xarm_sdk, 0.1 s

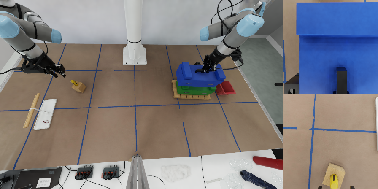R 448 -502 256, 5 2 -100, 4 -100 -2, 48. L 450 481 297, 0 0 -100, 100 -6 0, 15. Camera 856 -3 807, -42 7 -91, 6 100 5
right.set_servo_cartesian([447.6, -502.0, 256.0, -179.0, -3.0, 2.5])
right.set_gripper_position(468)
left.set_servo_cartesian([450.0, 480.6, 297.3, -179.8, -0.2, 86.8])
left.set_gripper_position(149)

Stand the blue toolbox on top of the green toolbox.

right.set_servo_cartesian([447.4, -501.8, 256.1, -179.0, -3.1, 2.5])
left.set_servo_cartesian([452.1, 538.5, 285.6, -180.1, -0.2, 86.2])
left.set_gripper_position(0)
